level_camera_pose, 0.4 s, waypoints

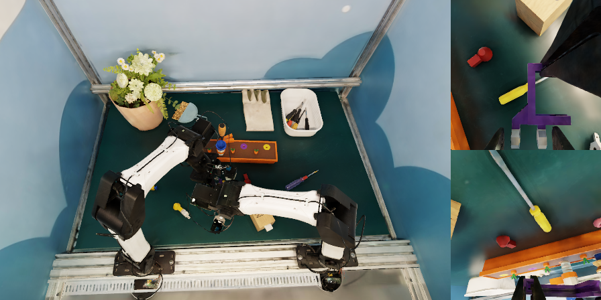R 22 821 290, 7 86 50, -92 -14 37, 7. L -29 803 337, 43 89 -16, -37 1 -93, 41. Camera 935, 1 87 49, 100 -1 0
R505705323507586550408486537007 L493701334543589484463501407041

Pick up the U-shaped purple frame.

R505705323506586551408485536000 L488692336543589484464501407043
